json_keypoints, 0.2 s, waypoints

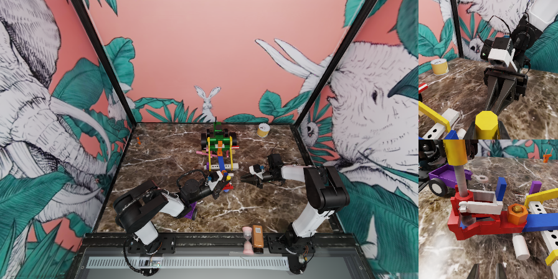R 272 -115 87, -2 97 -26, 100 2 3, 14. L 233 -24 162, 45 -89 -1, -89 -45 -4, 17. Camera -118 71 880, 63 -2 -77, 0 -100 2
{"right": {"points": [274.1, -230.7, 118.1, 255.1, -115.3, 86.4, 289.2, -114.4, 87.3]}, "left": {"points": [179.5, 83.1, 163.0, 216.6, -32.6, 161.5, 249.9, -15.9, 162.8]}}

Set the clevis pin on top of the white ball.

{"right": {"points": [274.0, -230.7, 118.1, 255.1, -115.2, 86.5, 289.0, -114.4, 87.4]}, "left": {"points": [179.5, 83.5, 162.5, 210.4, -34.9, 160.5, 253.5, -14.0, 161.8]}}
